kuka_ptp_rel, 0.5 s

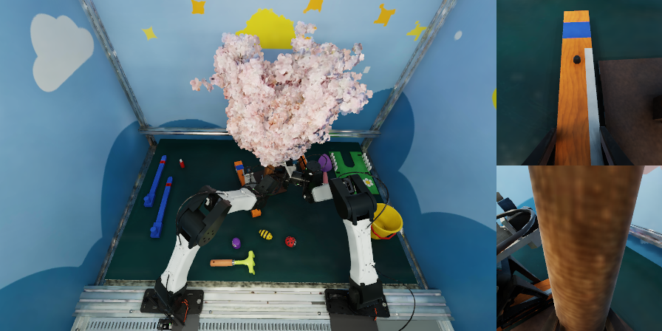R joints 18 136 72 60 -57 -4, 485 -42 90, 33 94 -5, 95 -32 2, 32. L joints -41 125 80 -14 -41 -48, 439 60 29, 74 23 -64, 30 -95 1, 36. Camera -126 62 870, 64 0 -77, 1 -100 1

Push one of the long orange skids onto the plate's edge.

R: PTP_REL {A1 0.24, A2 -0.22, A3 -0.02, A4 -0.72, A5 0.39, A6 -0.41}
R: GRIP(0.0)
L: GRIP(0.0)
